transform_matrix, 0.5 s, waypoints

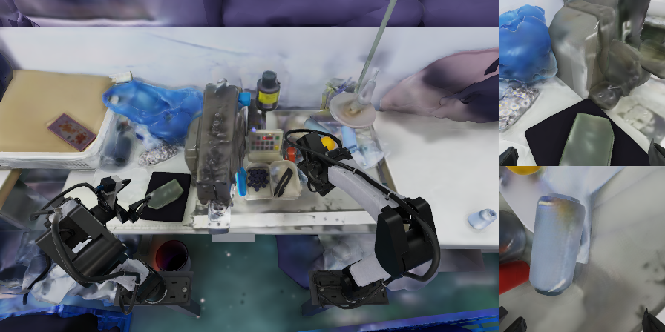R 328 -208 111, 39 -16 -91, -77 -60 -22, 78. L 262 352 146, 74 -63 -24, -64 -76 1, 91. Camera -134 4 930, 52 1 -85, 0 -100 -1
right matrix: 0.511 -0.765 0.391 0.328 -0.780 -0.604 -0.162 -0.208 0.360 -0.222 -0.906 0.111; gripper: 0.078
left matrix: 0.188 -0.645 0.741 0.262 -0.148 -0.764 -0.628 0.352 0.971 0.008 -0.239 0.146; gripper: 0.091

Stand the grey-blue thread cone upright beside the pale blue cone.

right matrix: 0.451 -0.780 0.434 0.345 -0.798 -0.570 -0.195 -0.223 0.399 -0.258 -0.880 0.113; gripper: 0.080
left matrix: 0.188 -0.645 0.741 0.262 -0.148 -0.764 -0.628 0.352 0.971 0.009 -0.239 0.146; gripper: 0.092
